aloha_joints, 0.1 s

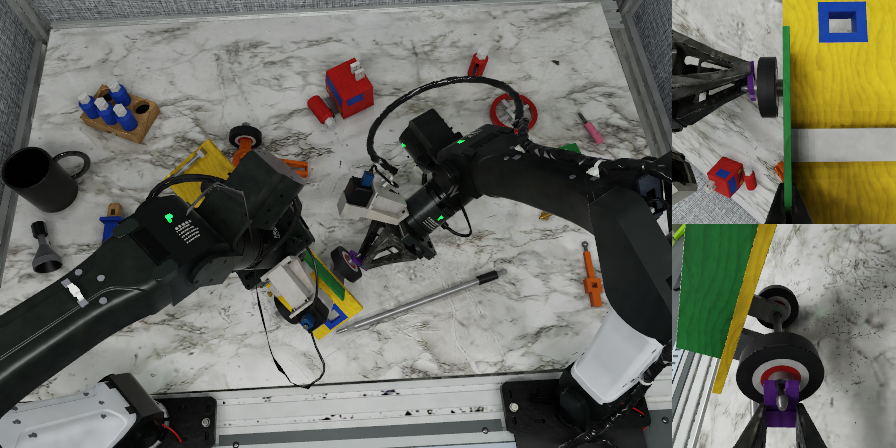R joints 30 106 63 -44 -55 -53, 211 -23 83, -39 72 -57, 89 12 -45, 20. L joints -47 74 58 -46 2 104, 209 74 152, 28 -37 -89, -41 79 -46, 4. Camera -24 27 790, 38 -1 -93, -5 -100 -1
[-0.812, 1.289, 1.007, -0.804, 0.036, 1.818, 0.04, 0.522, 1.845, 1.104, -0.766, -0.960, -0.930, 0.22]

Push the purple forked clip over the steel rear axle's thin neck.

[-0.815, 1.289, 1.009, -0.810, 0.035, 1.817, 0.00, 0.522, 1.836, 1.084, -0.743, -0.973, -0.926, 0.00]
